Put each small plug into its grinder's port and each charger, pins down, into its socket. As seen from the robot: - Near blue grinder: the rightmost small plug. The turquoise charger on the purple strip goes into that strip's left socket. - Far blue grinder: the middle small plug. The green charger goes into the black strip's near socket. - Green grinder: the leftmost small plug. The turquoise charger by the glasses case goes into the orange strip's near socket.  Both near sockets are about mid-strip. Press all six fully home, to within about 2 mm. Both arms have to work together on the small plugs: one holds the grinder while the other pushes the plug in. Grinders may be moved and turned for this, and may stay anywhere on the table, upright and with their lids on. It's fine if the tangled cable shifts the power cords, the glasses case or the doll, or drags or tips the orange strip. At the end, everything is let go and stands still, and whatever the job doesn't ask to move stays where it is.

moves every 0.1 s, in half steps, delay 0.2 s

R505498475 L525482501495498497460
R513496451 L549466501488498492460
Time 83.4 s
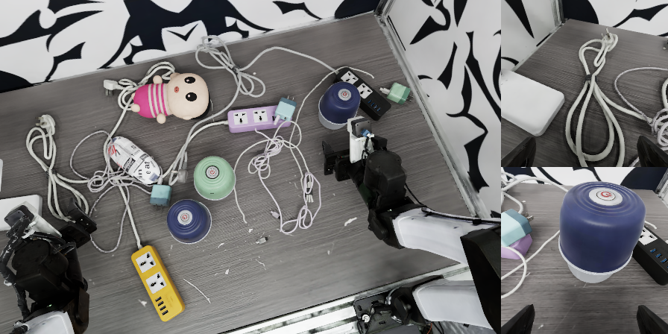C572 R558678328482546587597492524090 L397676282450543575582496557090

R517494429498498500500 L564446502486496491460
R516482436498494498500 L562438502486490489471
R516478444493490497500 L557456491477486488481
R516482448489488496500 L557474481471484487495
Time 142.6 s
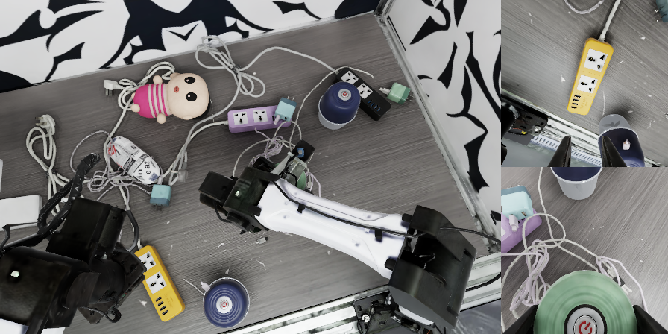C572 R524668301541574553579500439079 L451651248502600497565501576027

R519498504504504491490
R519498502504504491490
R519496502504504491490
R519498502502504491490
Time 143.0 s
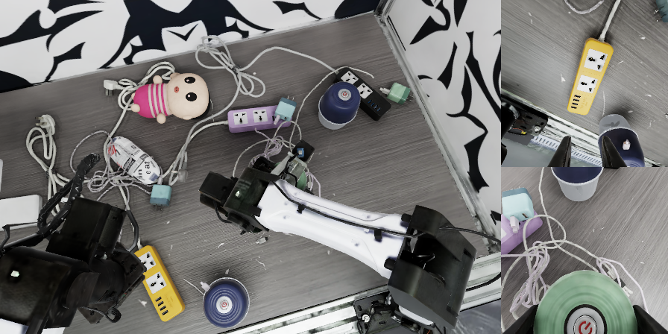C572 R524668301541574554579500439079 L451651248502600497565501576027

R516498501502502491490
R515496501500500492490
R514498499500500492490
R512496500498500492490
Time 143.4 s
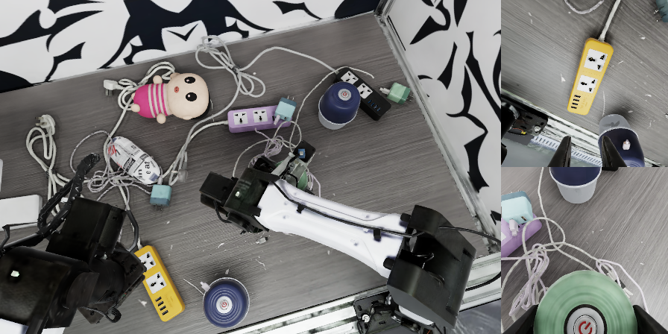C572 R525668301542573555579501438079 L451651248502600497565501576027

R510496498498500492490
R507496497
R504496497
R502496498
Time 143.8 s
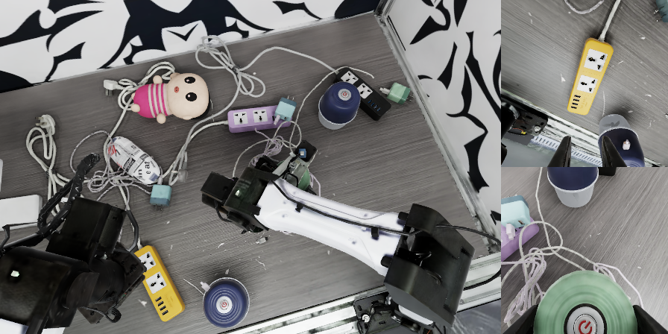C572 R526668302544571555578500438079 L451651248502600497565501576027

R502496498
R500496498
R500498498
R498498498
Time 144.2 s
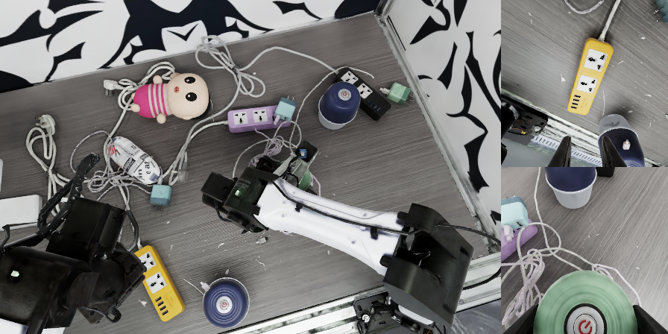C572 R527668302545570555578499437079 L451651248502600497565501576027

R496498499
R496498499
R496498499
R496498499
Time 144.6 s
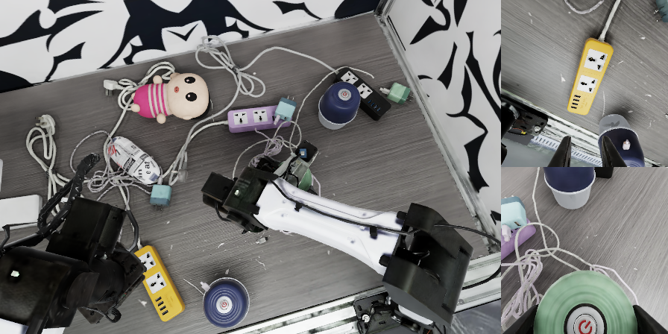C572 R527668302546570554578498437079 L451651248502600497565501576027

R496498499
R493490497501500504514 L518506507500516500500
R493484497501500504511 L535510512500532500500
R488464492501500504510 L549514519502546500500
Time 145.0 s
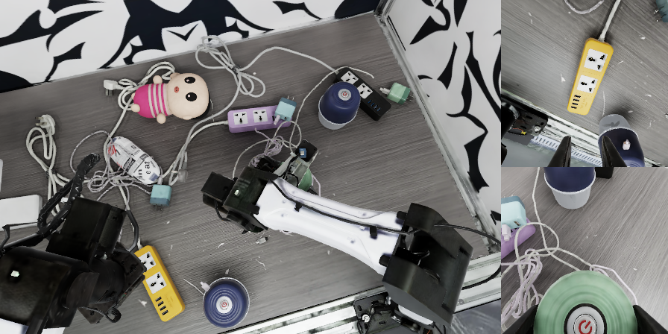C572 R527668301546570554578497438080 L451651248502600497565501576027

R484450489503500506500 L552514525504550499500
R481438487503502507500 L552512527506552499500
R482432483503502507500 L552512527506554499500
R500444508507508505500 L552512527506554499500
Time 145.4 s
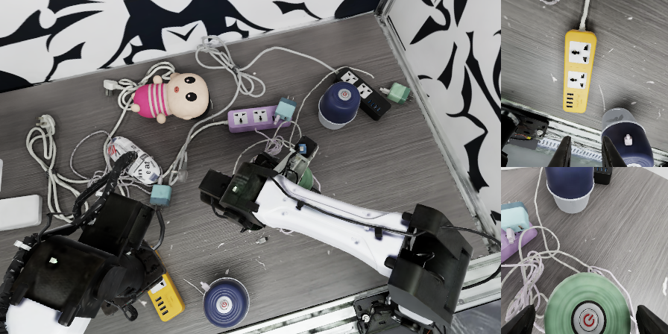C572 R527663301547570554578495438088 L458654249501600495579502561027

R516456531509512502500 L552514529504554499500
R533478557510516498500 L546512526504548499500
R543492575511516496500 L541510523504544499500
R543502585515514493500 L534508520506540499500
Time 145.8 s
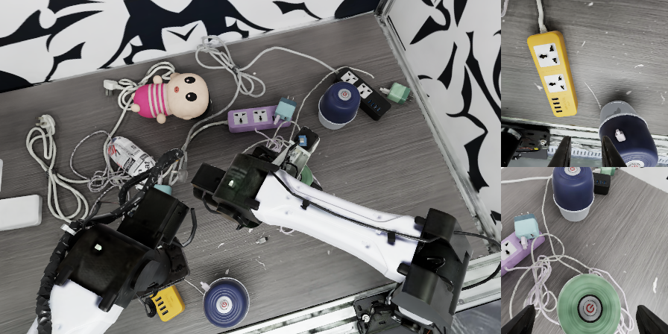C572 R526654302548570553577495437088 L467656252500600495592502538027

R523506565514508497500 L525504515506530499500
R515504568516506499500 L525504515504528499500
R515502579518508500500 L528506517504530499500
R520502592520510500500 L534508520504534499500
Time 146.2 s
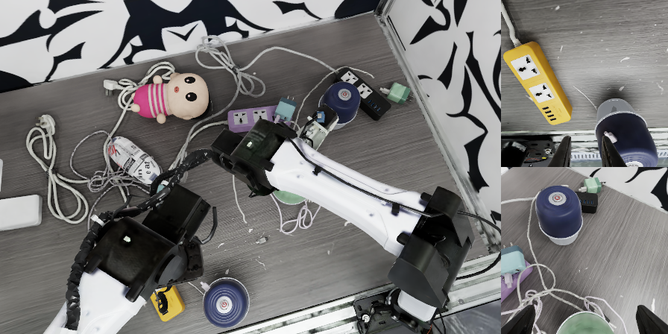C572 R535654311556567549571491430088 L472658254500600496598501522027

R517504578520508500500 L527506515504528499500
R517504578520508500500 L525506515504528499500
R518502580522508500500 L527506515504530499500
R522502593522510500500 L534508518504534499500
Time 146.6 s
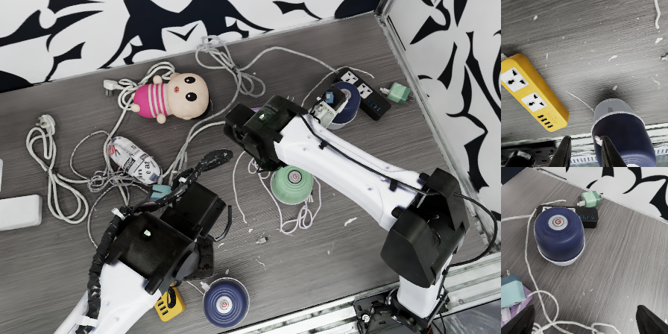C572 R541655322561563547566491426088 L476659256499600496600501507027

R520502580520508500500 L529506515502528500500
R522500579520508498500 L527506515502528500500
R522500581522508498500 L530506517504530499500
R524500593524510495500 L534508516504534499500
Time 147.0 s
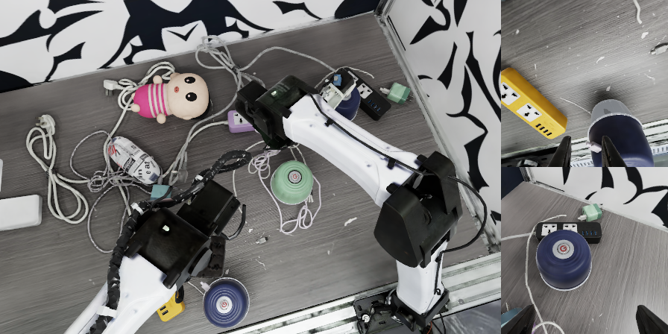C572 R547656333566560545562491422088 L480661258499600496600501493027

R521502577522508498500 L527508513504528497500
R510500553518504499500 L534510518502534498500
R496496529516500501500 L543512520502542498500
R486494523517498503500 L556514524502552498500
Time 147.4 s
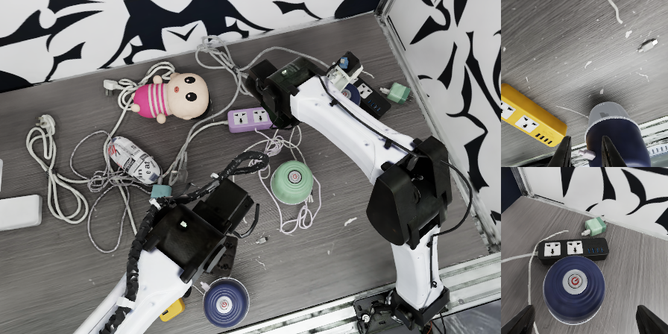C572 R552657343570556544558492419088 L484662259498600497598501480027

R484494521517500505500 L557518520502556498500
R483496520517500505500 L555518522504556497500
R483496520517500505500 L553520522504558497500
R487500515515500503500 L553526522504558497500
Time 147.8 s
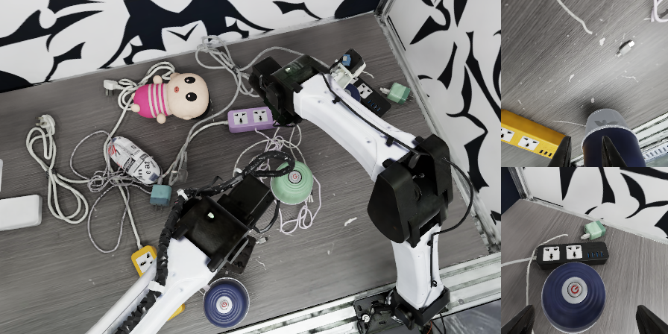C572 R553657343571555544558491419088 L491664262498600497592501461027

R488500512511500504500 L551532521504558497500
R493502505507500503500 L549534521504558497500
R496502503 L549536521504558497500
L538524519504542497500
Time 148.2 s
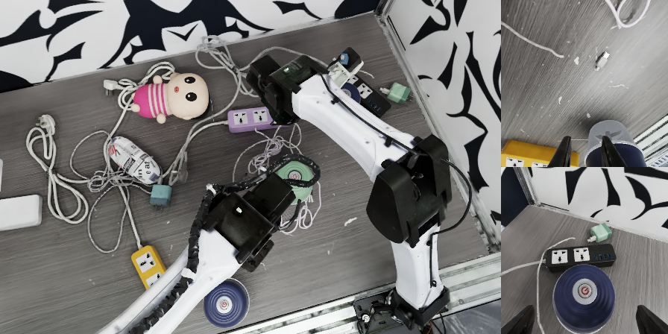C572 R552656346570554548558496419088 L499668265498600498578500437027

L536522517504540497500
R502502498 L534520516501538496500
R502502498 L534520516501538496500
R502502498 L526518509502528498500
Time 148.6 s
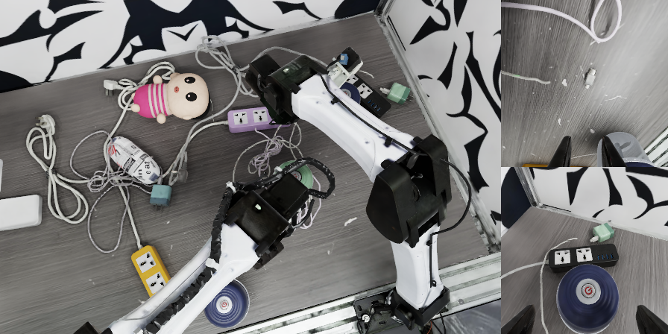C572 R551656346569553549558499419088 L504673267497600498562500421027

R502502498 L524516506502524498500
R502504498 L524512506501522496500
R502502498 L524512508501522496500
R502502498 L524516510501522496500
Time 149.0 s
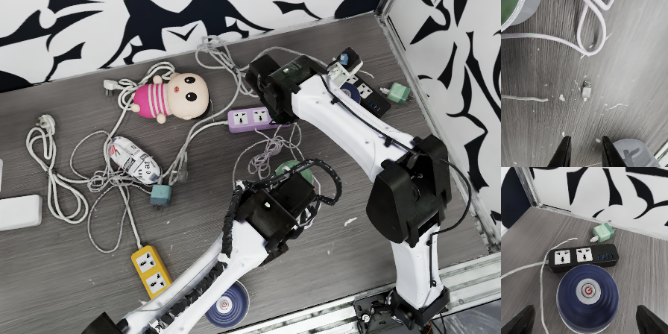C572 R551656346569553549558499419088 L508675268498600499549500413027

R502502498 L524516508500522498500
R502502498 L526516507500522498500
L519512504500516498500
L513508502500510498500
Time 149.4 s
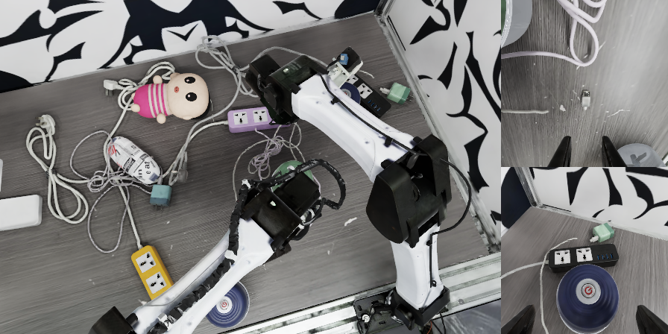C572 R551656346569553549558499419088 L509677269498600500542500409027

L508504500500506498500
L508504500
L508504500
L508504500
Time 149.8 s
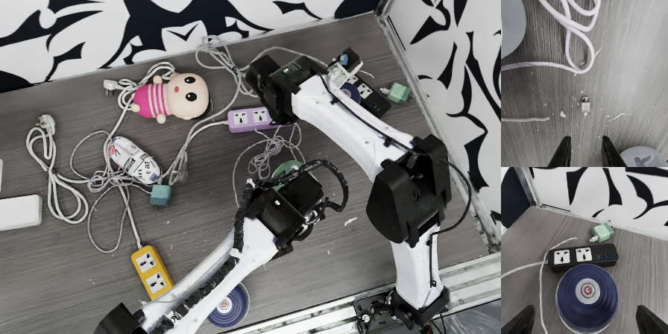C572 R551656346569553548558498419088 L511678270498600500537500407027

L508504500
L506504501
L504502499
hold
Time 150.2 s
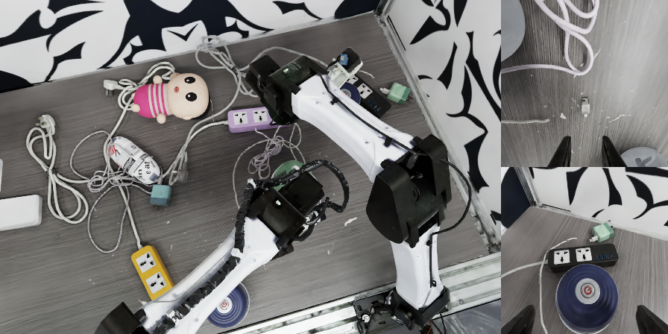C572 R551656346569553548558498419088 L511678270498600500536500407027

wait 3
L500522500
L500540500
L498554498
L495552497
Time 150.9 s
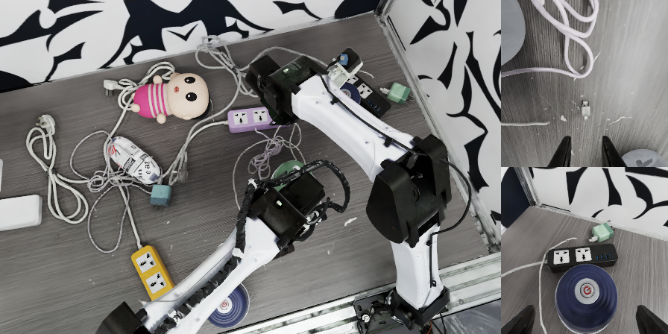C572 R551656346569553548558498419088 L512679271499600500535501407027

L495546497
L496536499
L496534499
L495532497
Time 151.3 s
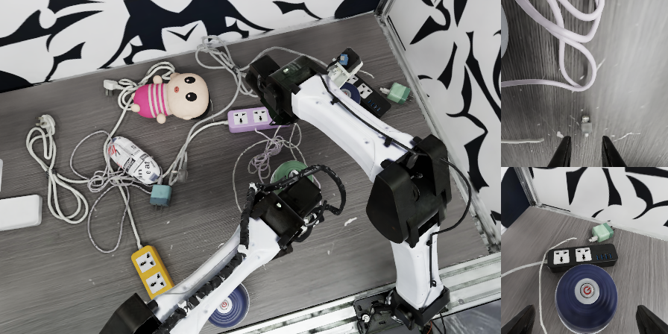C572 R551656346569553548558498419088 L512685271498600500535501406027

L493528495498498500500
L493528495
L493528495
L493528495
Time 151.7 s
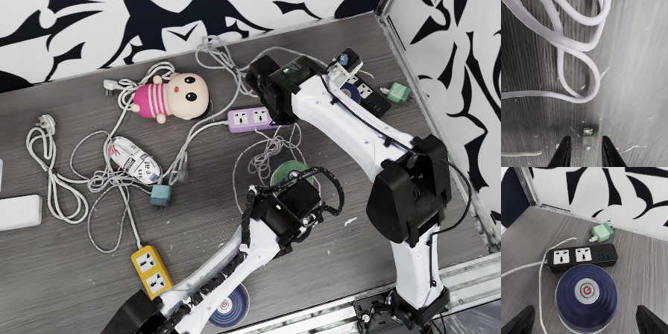C572 R551656346569553548558498419088 L512688271499600501535501406027

L491524494
L491518494
L491514494
L491512494
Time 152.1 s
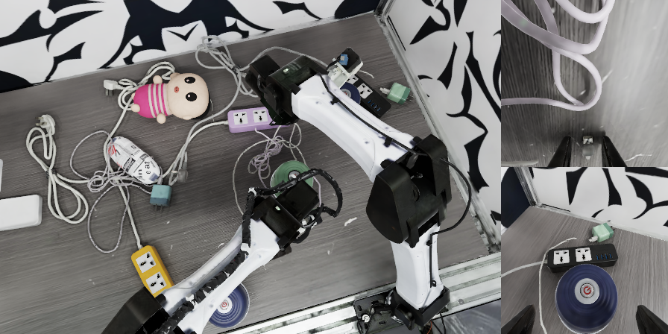C572 R551656346569553548558498419089 L512690271499600501535501406027

L490512492
L490512492494498503500
L493510493
L495506495
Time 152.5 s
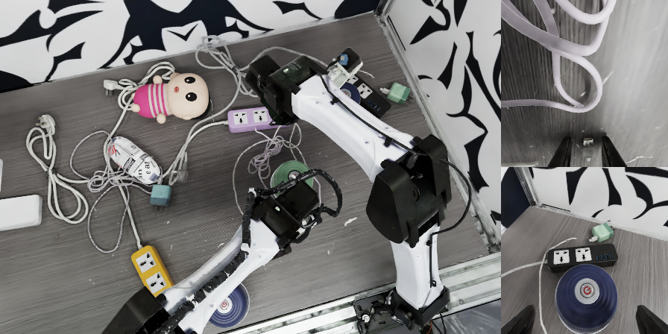C572 R551656346569553548558498419089 L512691271500600501535502406027

L497506494
L497506494
L497506494
L497506494
L497506494
L497506494
L499506494
L499506494
L499506494
L497506496
L497506496498498500473
L497504496498498500473
L496502499500500502489
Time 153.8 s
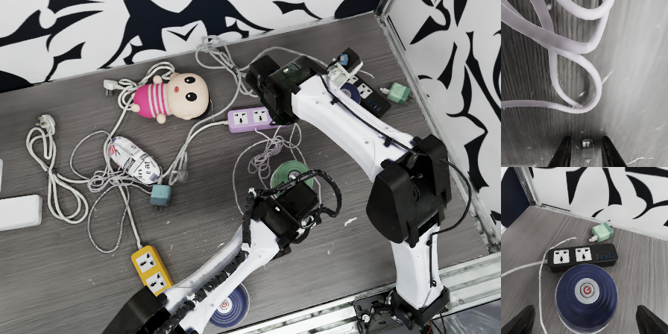C572 R551656346569553548558498419089 L512691270500600500535501406019

L494498501500498502491
L494498501500498502491
L496500501500500502491
L496488501500504502491
L496476503500510502491
L494474501500524502491
L494472501500536502491
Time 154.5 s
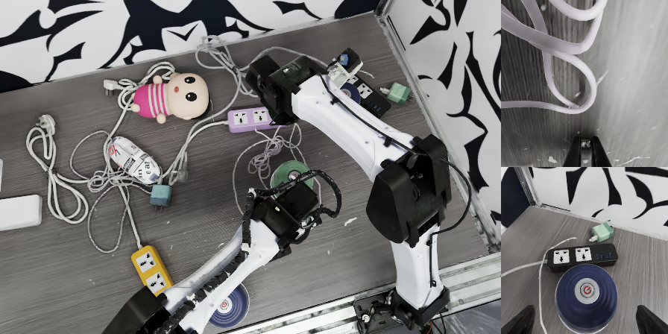C572 R551656346569553548558498419089 L512691270500600500535500406010

L497472505504546501491
L497472507506552499491
L498472509507556497491
L495472507507558497491
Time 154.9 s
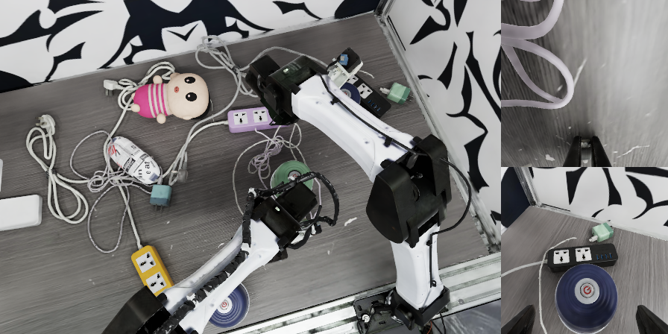C572 R551656346569553548558498419089 L511691268498600497521497402010

L495472505506560497491
L494472503506560497491
L492472502506560497491
L492472500506560497491
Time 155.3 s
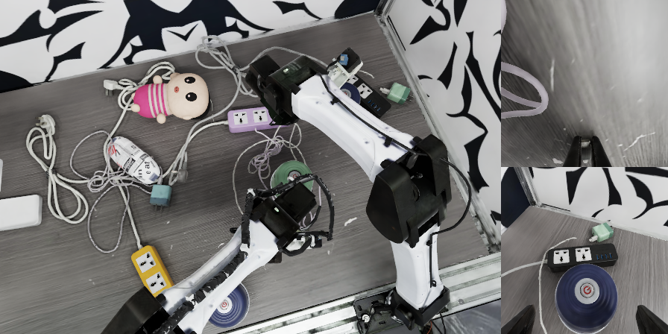C572 R551656346569553548558498419089 L511691268498600497498497400010

L491472498506560497491
L492474500506560497491
L492476500504556497491
L492480500504552497491
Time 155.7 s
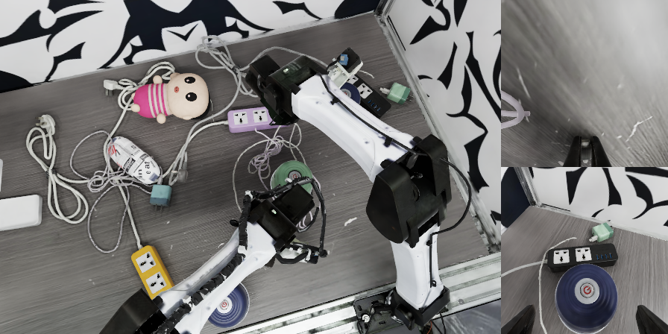C572 R551656346569553548558498419089 L510691268498600498468498405010

L492484500504538497491
L492490500504528497491
L494496499502520500491
L494496499502512500491
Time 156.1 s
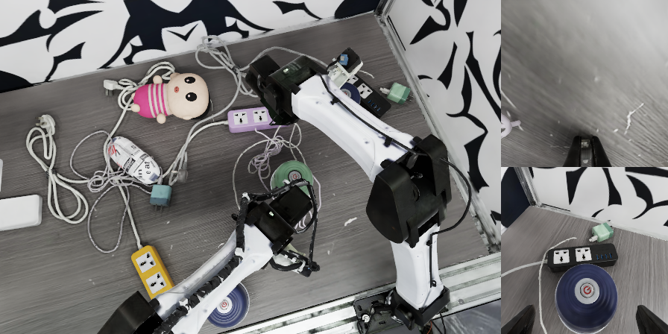C572 R551656346569553548558498419089 L509691268499600499448499414010

L494496499502508500491
L494496501
L494496501
L494496501
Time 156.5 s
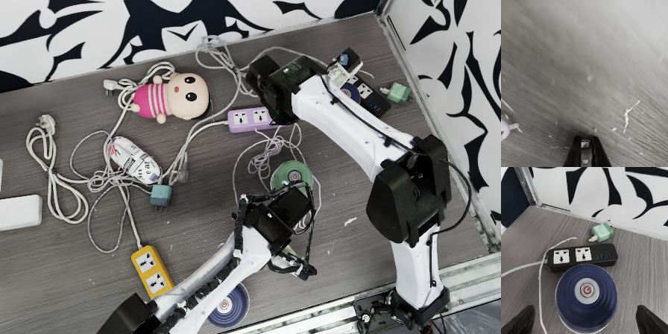C572 R551656346569553548558498419089 L509691268500600500444500417010

L494496501
L494496501
L494496501
L494496501
L494496501
L494496501
L494496501
L494496501
L494494501500502502517
L494494501500502502517
L494482501500502502514
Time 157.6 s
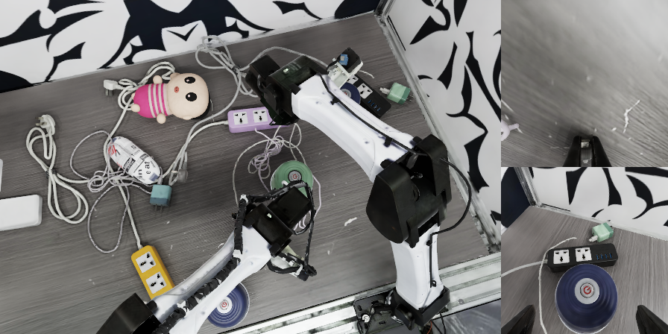C572 R551656346569553548558498419089 L509691267500600500444500417011

L500472510
L492442520506502499500
L483412526506502499500
L485374527507502497500
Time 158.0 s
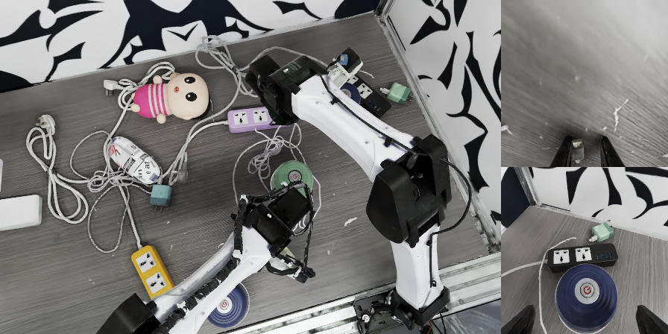C572 R551656346569553548558498419089 L508691266498600497443497418025

L491344526509502496500
L497366515509456496500
L495398507510412498500
L487436498506374501500
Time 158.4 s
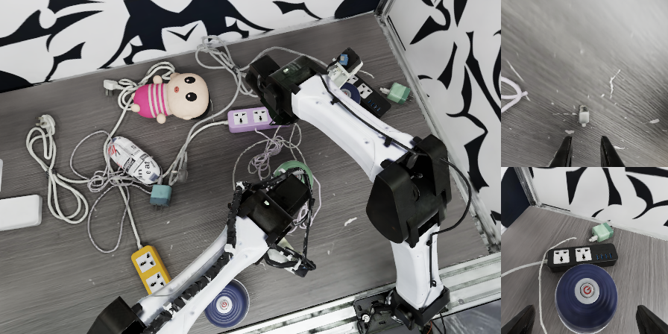C572 R551656346569553548558498419089 L507681269498600496444496417025

L490452502506354501500
L498454509510342500500
L500454512512338498500
L503454514514334497500
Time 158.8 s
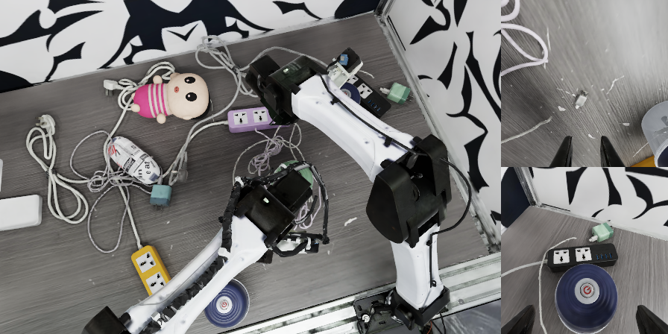C572 R551656346569553548558498419089 L506676268496600495486495401025

L503454516514334497500
L503454516514334497500
L503454516514332497500
L503454516514332499500
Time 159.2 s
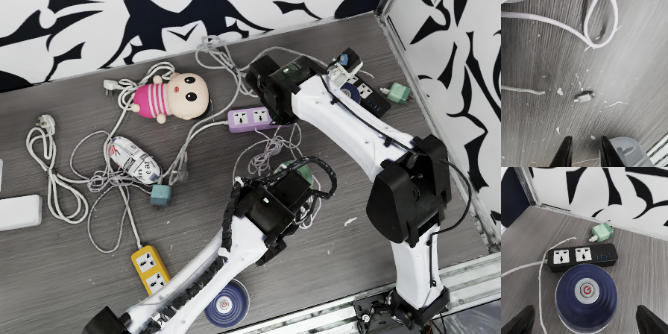C572 R551656346569553548558498419089 L506676267496600494566498425025

L501454516514332499500
L501454516514332499500
L501454516514332499500
L501454518514332499500
